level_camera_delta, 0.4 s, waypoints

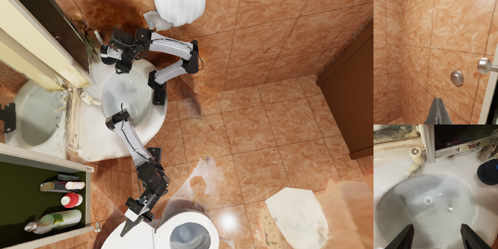R -339 828 622, -63 78 2, 4 1 100, 60. L -193 689 -95, -55 -19 -82, -83 -3 56, 0. Camera 1058, 0 94 35, 100 0 0

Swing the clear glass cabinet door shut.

R500500500500500500499 L479515482506518491500
